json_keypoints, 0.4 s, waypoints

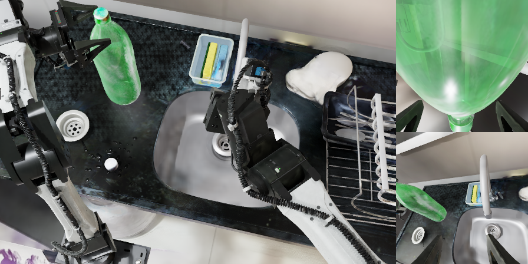R 306 11 327, 80 34 -49, 19 -92 -33, 53. L 429 314 300, 57 -82 -2, 82 57 2, 89. Camera -94 -20 1029, 40 9 -91, 22 -98 0
{"right": {"points": [209.1, -29.9, 385.7, 298.7, 44.7, 339.4, 312.6, -23.1, 315.1]}, "left": {"points": [360.8, 413.0, 303.0, 473.6, 345.0, 301.4, 384.2, 283.4, 299.1]}}

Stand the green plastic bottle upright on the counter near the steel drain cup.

{"right": {"points": [209.0, -29.8, 385.6, 298.5, 45.2, 339.4, 312.6, -23.4, 314.9]}, "left": {"points": [324.2, 443.4, 308.6, 445.4, 391.9, 303.5, 364.6, 318.2, 300.6]}}
